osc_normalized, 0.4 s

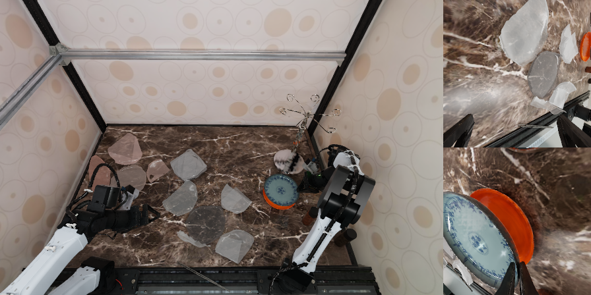R 331 -411 60, 5 49 -87, -8 -87 -49, 4. L 180 183 116, 30 -56 -78, 6 -80 60, 94. Camera -114 -64 893, 63 -2 -78, 0 -100 2

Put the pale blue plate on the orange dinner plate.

[0.021, 0.001, -0.044, -0.001, -0.004, 0.001, 1.00, 0.000, 0.000, 0.000, 0.000, 0.000, 0.000, -0.92]
